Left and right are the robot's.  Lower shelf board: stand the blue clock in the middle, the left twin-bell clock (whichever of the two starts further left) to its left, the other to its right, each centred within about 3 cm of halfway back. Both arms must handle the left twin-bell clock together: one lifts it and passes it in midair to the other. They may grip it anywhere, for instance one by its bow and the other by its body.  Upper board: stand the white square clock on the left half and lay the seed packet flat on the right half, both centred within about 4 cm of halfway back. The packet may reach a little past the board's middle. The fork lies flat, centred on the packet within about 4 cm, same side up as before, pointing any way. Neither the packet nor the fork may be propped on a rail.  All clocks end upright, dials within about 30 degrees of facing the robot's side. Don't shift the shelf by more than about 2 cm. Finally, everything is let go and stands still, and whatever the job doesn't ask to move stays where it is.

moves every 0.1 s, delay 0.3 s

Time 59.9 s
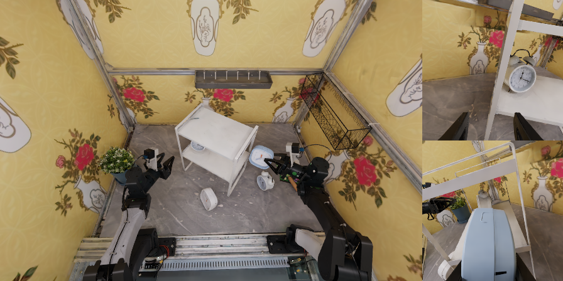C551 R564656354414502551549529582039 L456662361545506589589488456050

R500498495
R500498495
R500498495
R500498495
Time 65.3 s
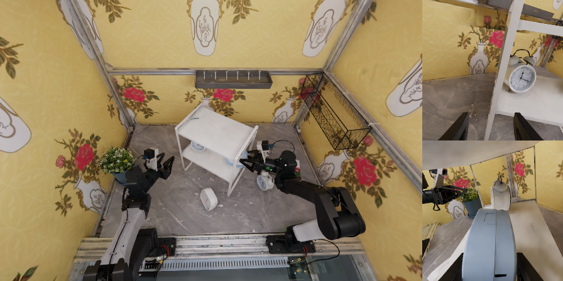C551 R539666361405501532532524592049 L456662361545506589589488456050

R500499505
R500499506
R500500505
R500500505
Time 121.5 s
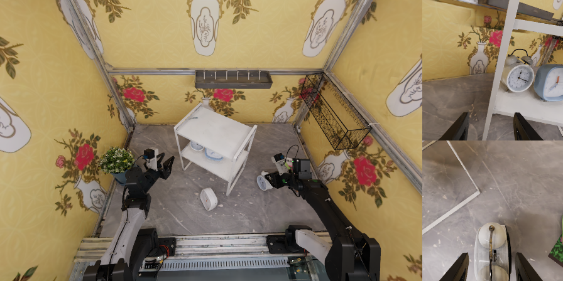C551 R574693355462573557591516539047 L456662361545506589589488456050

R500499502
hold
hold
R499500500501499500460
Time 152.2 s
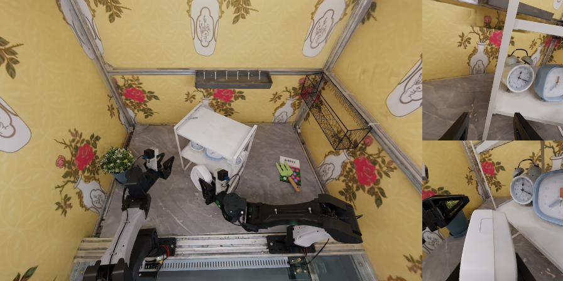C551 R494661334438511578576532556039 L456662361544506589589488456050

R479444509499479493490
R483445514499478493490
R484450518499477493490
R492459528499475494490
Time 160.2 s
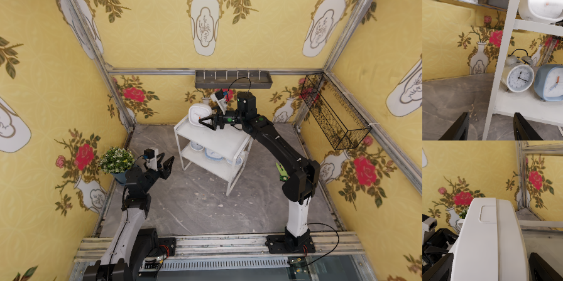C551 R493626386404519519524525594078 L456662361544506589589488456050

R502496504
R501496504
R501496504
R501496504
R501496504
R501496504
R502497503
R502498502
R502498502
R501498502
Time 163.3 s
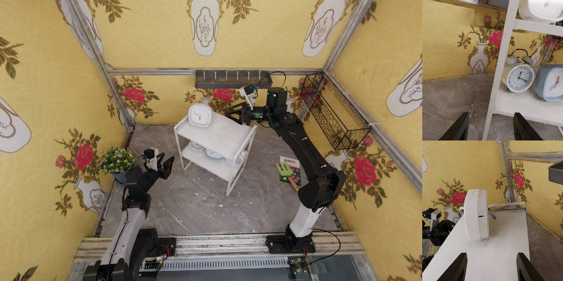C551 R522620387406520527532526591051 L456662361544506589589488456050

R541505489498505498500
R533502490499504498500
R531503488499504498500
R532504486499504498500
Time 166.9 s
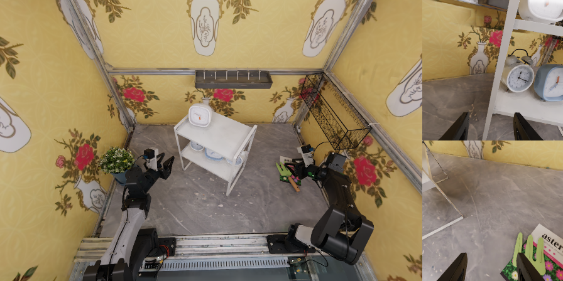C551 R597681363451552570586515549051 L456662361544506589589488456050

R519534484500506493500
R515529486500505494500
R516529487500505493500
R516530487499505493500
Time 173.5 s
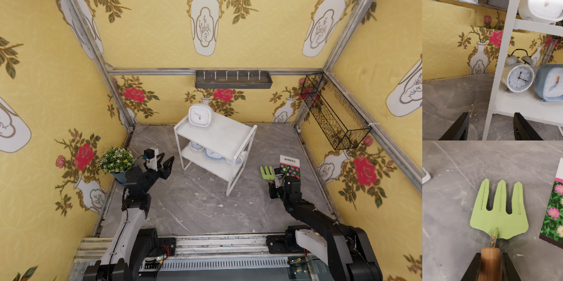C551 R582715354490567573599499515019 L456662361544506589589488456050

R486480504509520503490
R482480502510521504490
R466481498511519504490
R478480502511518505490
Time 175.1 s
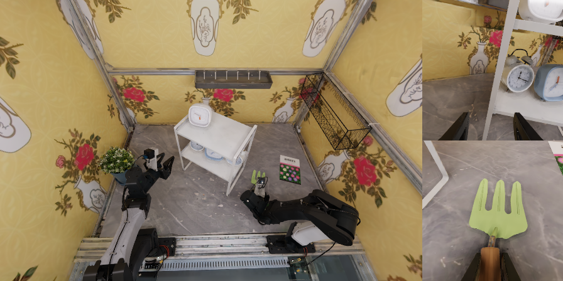C551 R561719348516558580598498482024 L456662361544506589589488456050

R496505498497498502500
R496505498497498502500
R495500499497498502500
R495494500498498502500
R495490499498498502500
R495487500
R495489501
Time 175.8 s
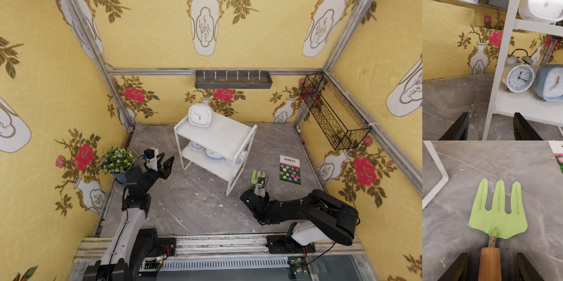C551 R561719348516558580598499481050 L456662361544506589589488456050

R495492503500499502500
R495494503
R494493504
R494492505502500503500
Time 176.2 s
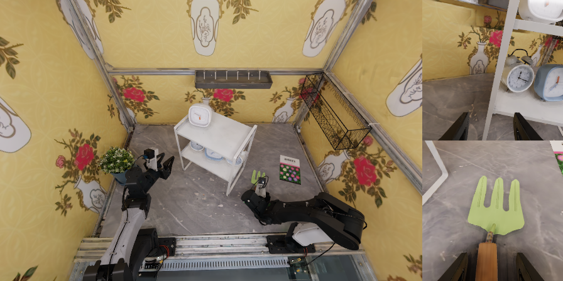C551 R562719347515561578598497483050 L456662361544506589589488456050

R494491505502500503500
R494491505502500503500
R494491505502500503500
R494491505502500503500
R494491505502500503500
R494492505502500503500
R495494505502500502500
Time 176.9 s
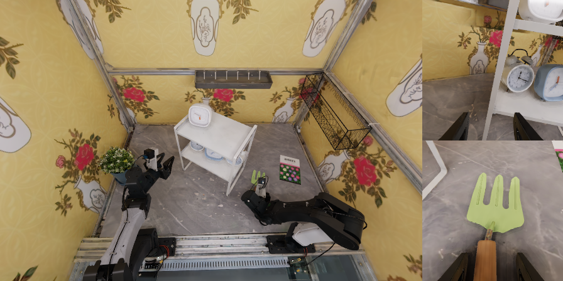C551 R562719347515562577599497483050 L456662361544506589589488456050

R498496503
R499498502
R499498502
R499498502
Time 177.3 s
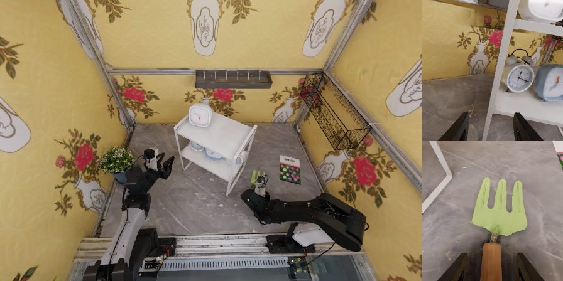C551 R560718347514561578599499483050 L456662361544506589589488456050

R499498502
R499498502
R499498502
R499498502
R499498502
R499498501
R499499501
R499499501
hold
R499487501
R500475502
R515475502500500499506
R533486500498501495506
R546501495494501491500
R549512493493499489500
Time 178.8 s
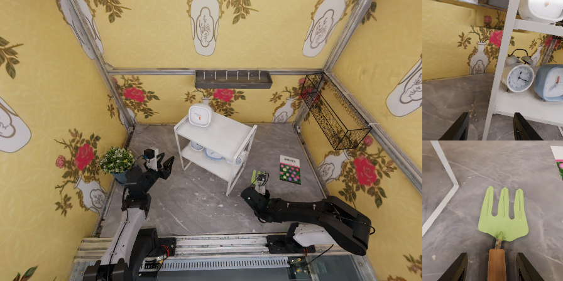C551 R559712349512559580598503483051 L456662361544506589589488456050

R547514495494498490500
R544514498495497491500
R526510500497495494500
R522508502498494495500
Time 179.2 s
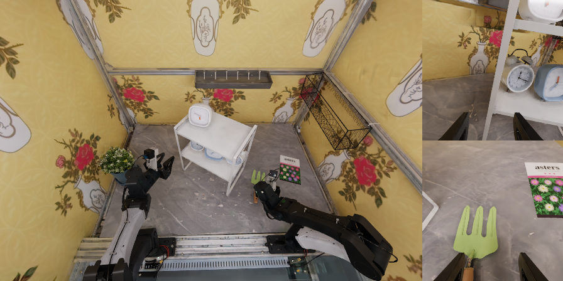C551 R573707351519558579597501476055 L456662361544506589589488456050

R524509502499495495500
R535510502499497494500
R524508501499496495500
R522507502500494496500
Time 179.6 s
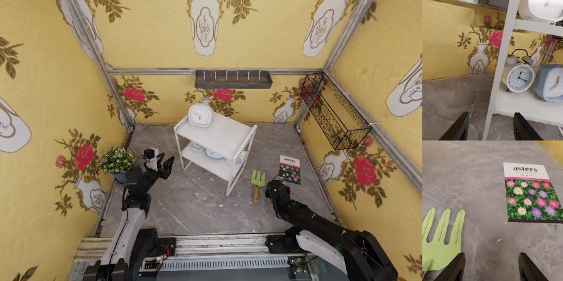C551 R586709352525558577596495473055 L456662361544506589589488456050

R521506503501493497500
R526508501500495497500
R519507502500494497500
R507505504501492497500
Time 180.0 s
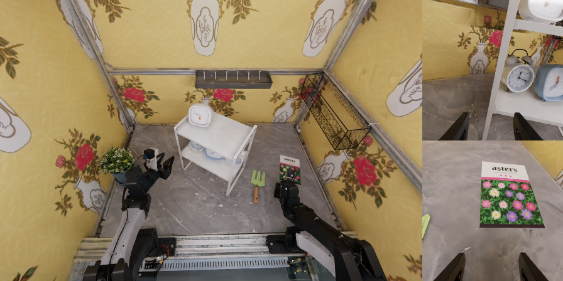C551 R599711352530558575595490470055 L456662361544506589589488456050

R504505503502493498500
R504505502501494498500
R507503501502496499500
R505503502502496499500
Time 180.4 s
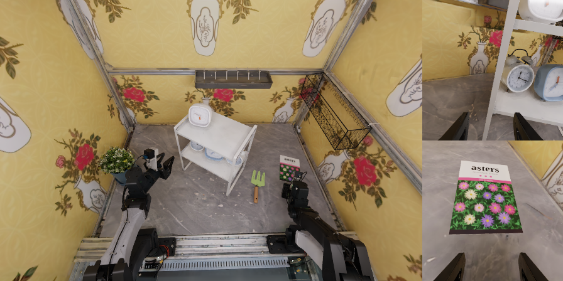C551 R607713352533558575594487469055 L456662361544506589589488456050

R503504501502496499500
R502505500501496499500
R502504500501496499500
R500501501502497500500
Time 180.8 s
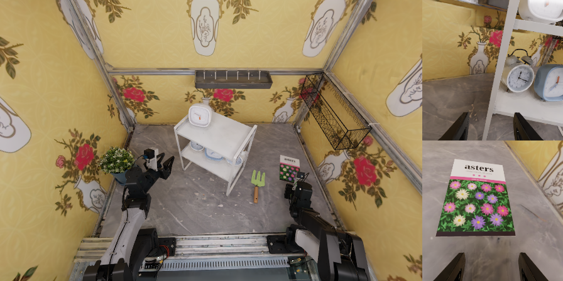C551 R611714352534557575594485469055 L456662361544506589589488456050

R498500502502497500500
R496500501501497500500
R496501501
R496502500
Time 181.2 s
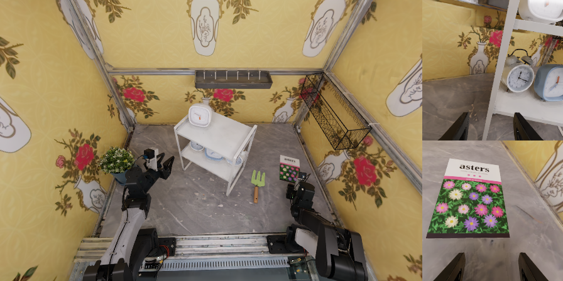C551 R614714352535556575594484469055 L456662361544506589589488456050

R496502500
R496501500
R496501500
R496502500
R496502500
R496502500
R496502500
R496502500
R496502500
R496502500
R497502500
R498502499
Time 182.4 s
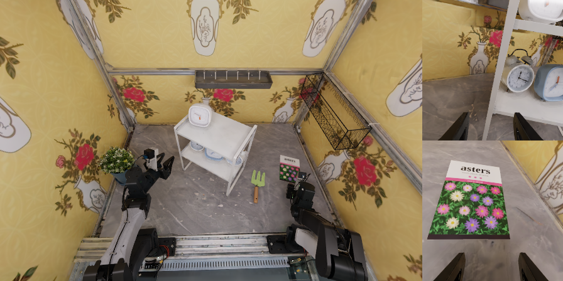C551 R613714352534556576594483470055 L456662361544506589589488456050

R499502499
R499502499
R499502499
R499502499
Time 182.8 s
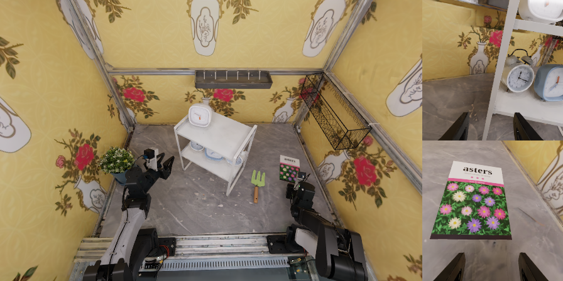C551 R613714352533556576594484471055 L456662361544506589589488456050

R499502499
R499502499
R500502499
R500502499
R500502499
R500502499
R500502499
R503505503498501501500
R505508507496502502500
R505511509496502502500
R506506513499502502500
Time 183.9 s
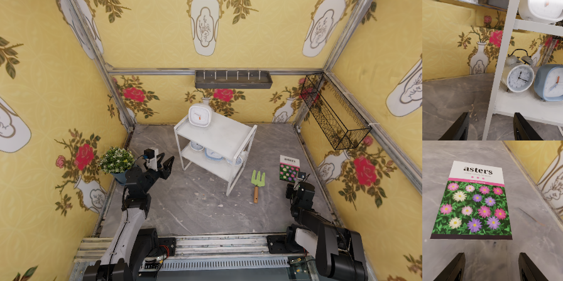C551 R613714352533556576594484471055 L456662361544506589589488456050

R505506511501501501500
R502514505
R504512508500500501500
R506510510499499500500
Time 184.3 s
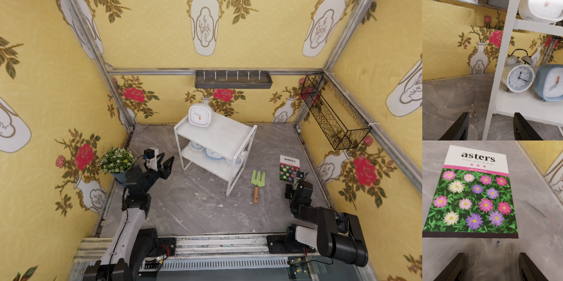C551 R613719354532561573595484472055 L456662361544506589589488456050

R508510512497499500500
R509511516497499500500
R511511519498499500500
R512511522498500500500
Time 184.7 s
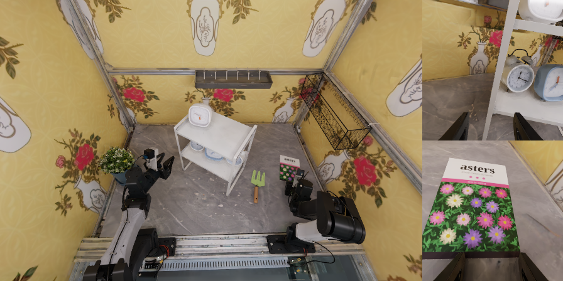C551 R615719359532556576595486471055 L456662361544506589589488456050

R513512522498500500500
R513512523497500500500
R513514522495500501500
R512517520493500501500
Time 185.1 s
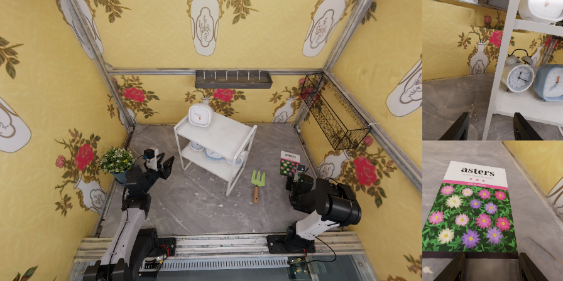C551 R619719368532553579595486471055 L456662361544506589589488456050

R513518520493500502500
R513518520493500502500
R513518521492500502500
R512519521492500502500
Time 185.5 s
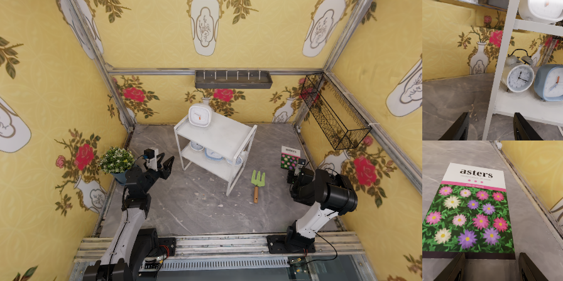C551 R623719377532551580595485471055 L456662361544506589589488456050

R512519521492500503500
R512520520492500503500
R512520520491500503500
R512520520491500503500
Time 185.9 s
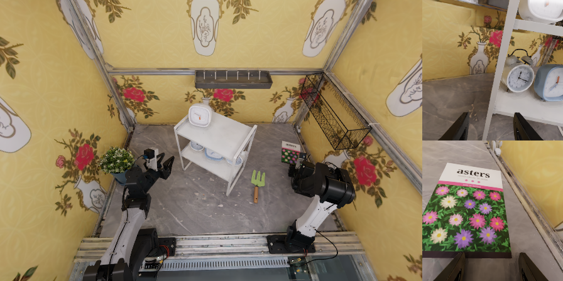C551 R628719387533550580595485471055 L456662361544506589589488456050

R509511514493500502500
R506501507495501501500
R502497499495501501500
R502493497496501501500
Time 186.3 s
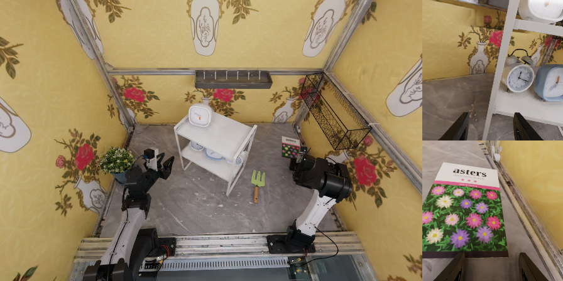C551 R632719397532551580595485471055 L456662361544506589589488456050

R499489491496501501500
R496485487496501501500
R489488499496500501500
R482496511495498502500
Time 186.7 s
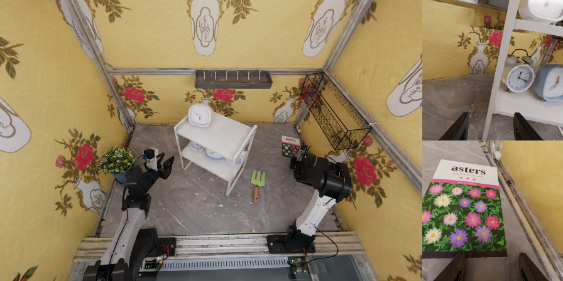C551 R632719398532554578595485472055 L456662361544506589589488456050

R475503523494497502500
R473503529494496502500
R482506520495499502500
R486512514494500502500
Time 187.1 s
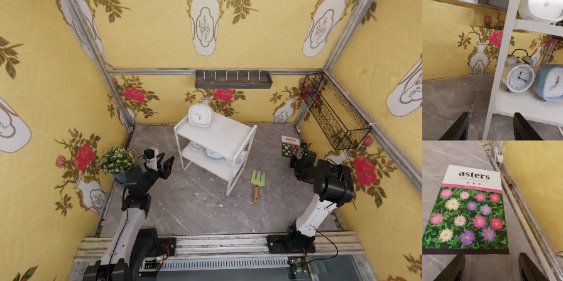C551 R629714399530555578595484475055 L456662361544506589589488456050

R488514511494500502500
R489512513495500502500
R488509513496500502500
R490507512496500502500
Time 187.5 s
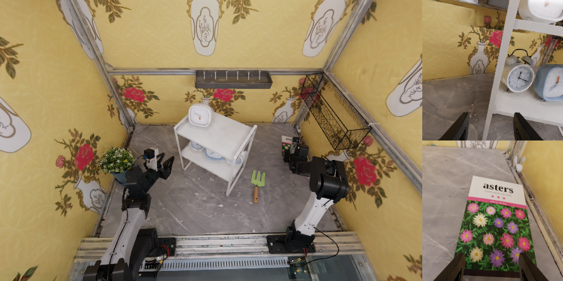C551 R621713406525557578597484481055 L456662361544506589589488456050

R492507510496501502500
R494507508496501501500
R494508506497501501500
R495509505497501501500
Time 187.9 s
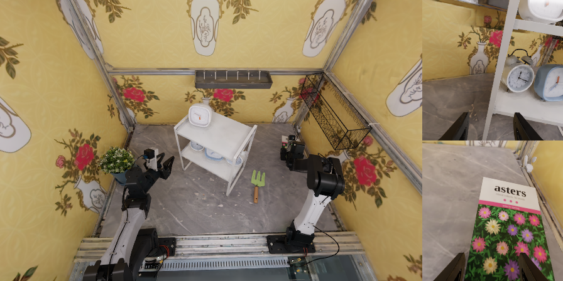C551 R617715411523559578597484484055 L456662361544506589589488456050

R498505504
R500500503499501501500
R501498502
hold
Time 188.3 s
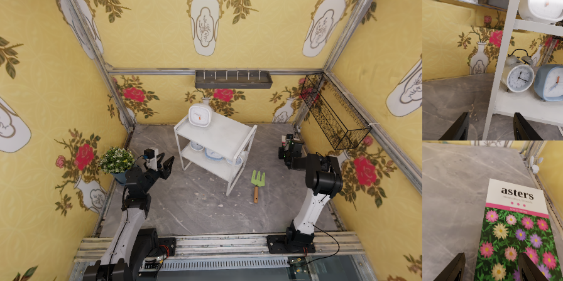C551 R615715412521560577598484485055 L456662361544506589589488456050

hold
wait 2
R501499502
R501499502
hold
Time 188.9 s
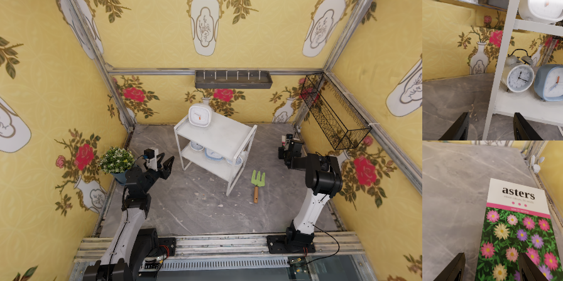C551 R615716412521560577598484486055 L456662361544506589589488456050

hold
hold
R499509497499504500500
R498519494498507500500
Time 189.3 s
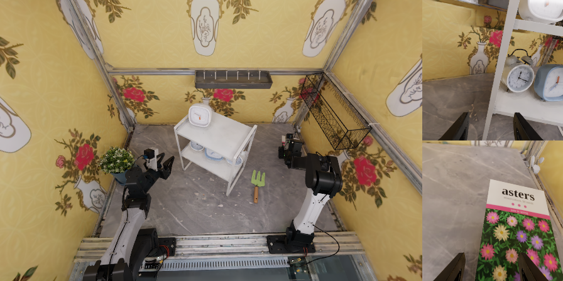C551 R615715413521560577598485485055 L456662361544506589589488456050

R497523493498509500500
R497526492499510500500
R498524490499511500500
R500521490500512499500
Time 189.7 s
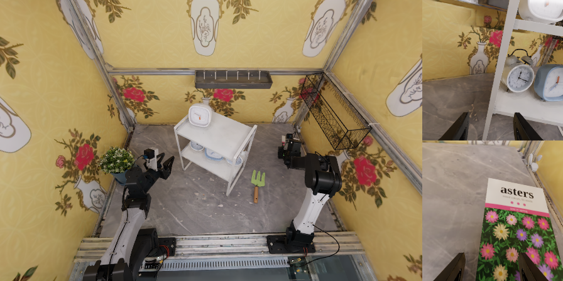C551 R615716413524561576597485482055 L456662361544506589589488456050

R500526488498512500500
R499531485497511500500
R508523484497505500500
R516515483497499499500
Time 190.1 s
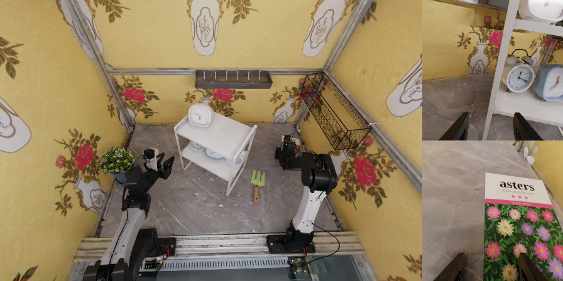C551 R614719414531558575595485472055 L456662361544506589589488456050

R521515482495495499500
R526515481494493499500
R525517480493490498500
R521518480493486498500
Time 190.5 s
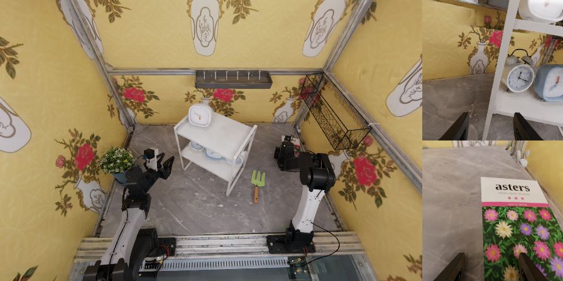C551 R615719414534555577594488467055 L456662361544506589589488456050

R519521482493483498500
R519524484493482498500
R517526483492480499500
R513528483492479499500
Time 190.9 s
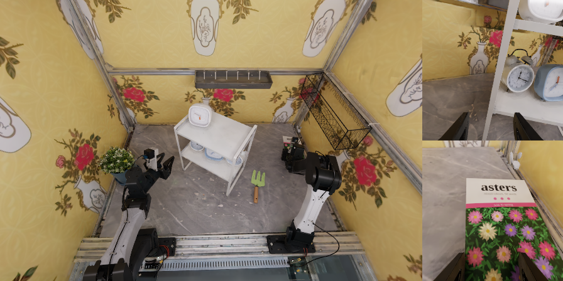C551 R625719412529554579596488474055 L456662361544506589589488456050

R512526484492479500500
R512524484492479500500
R508512486493483499500
R504501488495486499500
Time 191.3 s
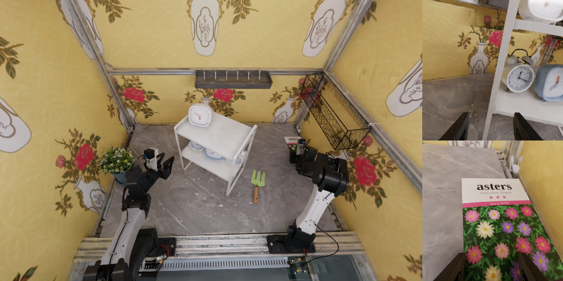C551 R633719410517552583598486488055 L456662361544506589589488456050

R496497490496489499500
R493493492497492500500
R492488493497495500500
R491483495498497500500
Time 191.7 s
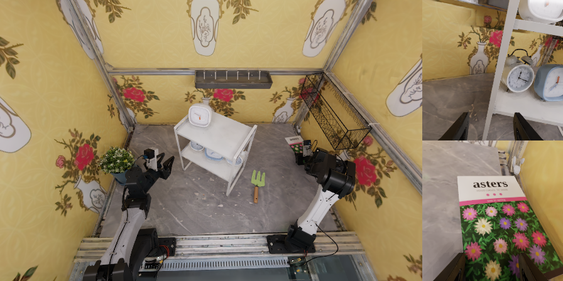C551 R639719408508554584599485501055 L456662361544506589589488456050

R489474496
R487469496
R493473496500497495500
R499482495499495492500
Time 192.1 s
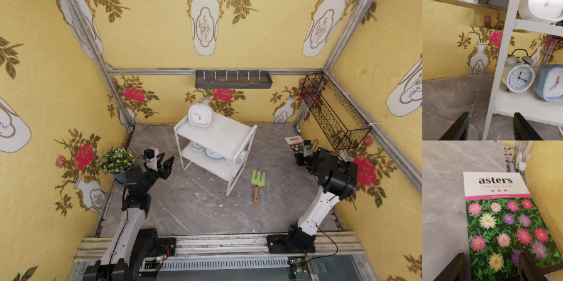C551 R638718406505557582599486504055 L456662361544506589589488456050

R506494492497493486492
R509498491496490481492
R513495491496489476488
R515493491496488474492
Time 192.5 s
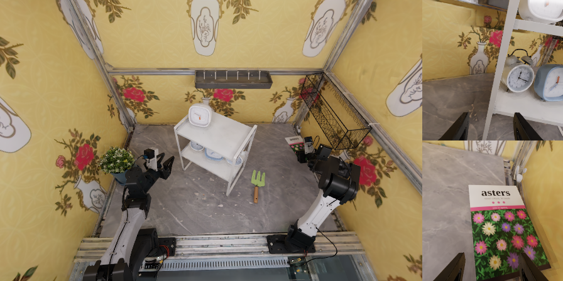C551 R636711405505556583598482506054 L456662361544506589589488456050

R515492491496487473500
R515490492496486472500
R516489492497485472500
R516488492497485471500
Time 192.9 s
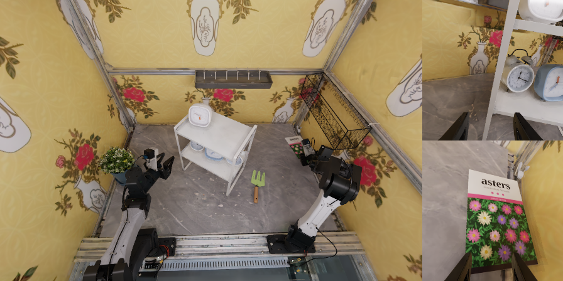C551 R639713403508559580592465517041 L456662361544506589589488456050

R516489491496485471500
R514490491496485472500
R514491490496485472500
R514492490496485472500
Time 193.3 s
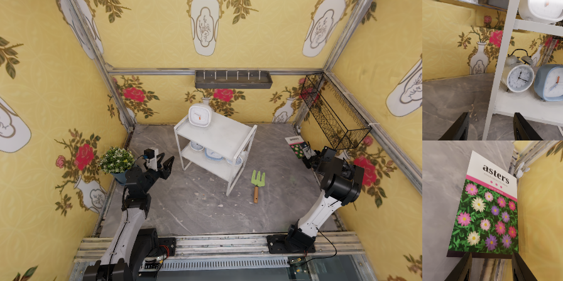C551 R643715400513561579578445530041 L456662361544506589589488456050

R514493490495486472500
R514494490495486472500
R513496490495485473500
R512499490495486475500
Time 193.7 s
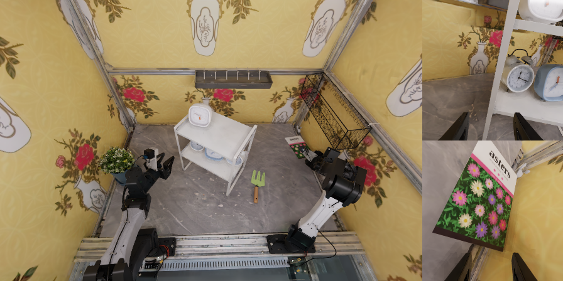C551 R648716397517561578557430542041 L456662361544506589589488456050

R509500491496489480500
R506503492496491483500
R504505492496492486500
R503507492496493489500
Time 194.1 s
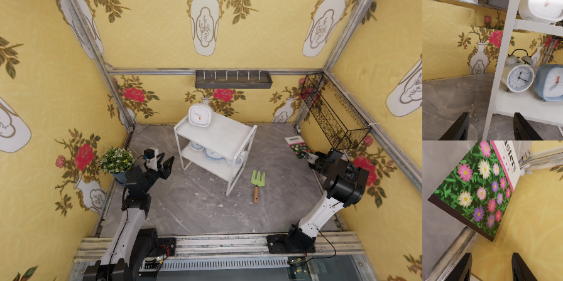C551 R652716395522560577534421551041 L456662361544506589589488456050

R501503494498495493500
R499499497500496496500
R498499497500497498500
R497499497500497498500
